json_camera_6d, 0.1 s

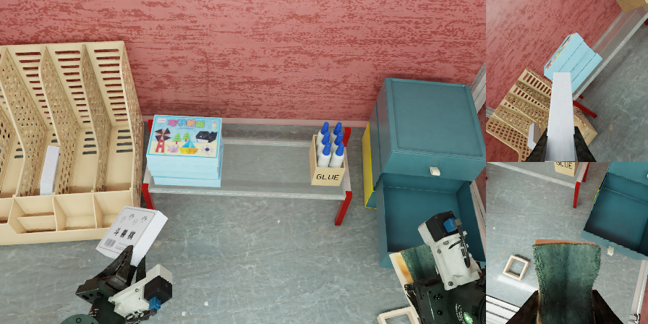R 264 180 666, -19 4 98, 95 -23 20, 47. L -179 154 757, 21 -74 64, 61 61 51, 23. Camera 925, 2 -58 -82
{"right": {"position": [0.264, 0.180, 0.666], "rotation": [-0.237, -0.971, -0.004, 0.952, -0.234, 0.198], "gripper": 0.047}, "left": {"position": [-0.179, 0.154, 0.757], "rotation": [0.768, -0.282, -0.575, 0.605, 0.613, 0.508], "gripper": 0.023}}

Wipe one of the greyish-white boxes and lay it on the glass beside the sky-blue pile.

{"right": {"position": [0.224, 0.167, 0.678], "rotation": [-0.257, -0.966, -0.012, 0.949, -0.254, 0.189], "gripper": 0.042}, "left": {"position": [-0.133, 0.161, 0.761], "rotation": [0.837, 0.126, -0.533, 0.340, 0.643, 0.686], "gripper": 0.000}}
